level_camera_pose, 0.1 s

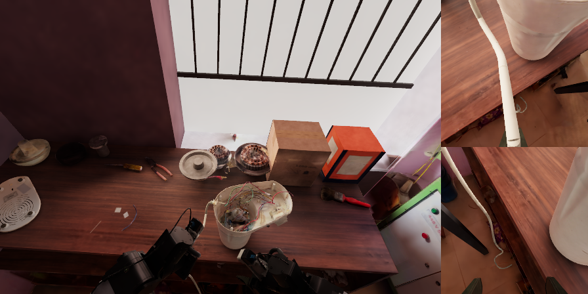R 99 782 195, -69 61 39, 49 1 87, 56. L -73 697 225, 34 80 49, 83 0 -56, 5. Camera 907, 2 72 69, 100 -3 0
R525696299431561539549501587056 L482674306534580549583500444005

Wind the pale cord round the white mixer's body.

R516709296429562534543500590056 L483663306537582544577500436000
